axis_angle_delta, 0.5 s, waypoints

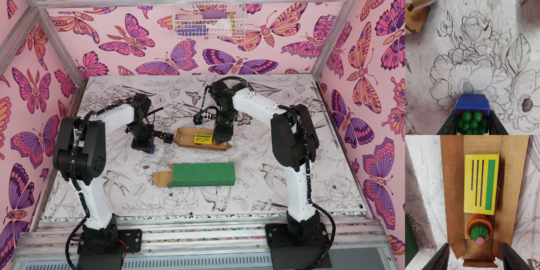R 364 -75 68, 1 17 -99, 99 -13 -1, 56. L 341 200 33, 0 -12 -99, -99 14 -2, 33. Camera -156 9 877, 54 -2 -84, -4 -100 0

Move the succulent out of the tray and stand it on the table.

right position: 0.6 -0.2 -3.0; rotation: -0.83 -0.14 -0.53 2.2; gripper: 5.6
left position: -0.1 0.0 -0.7; rotation: -0.74 0.52 -0.43 1.1; gripper: 2.6
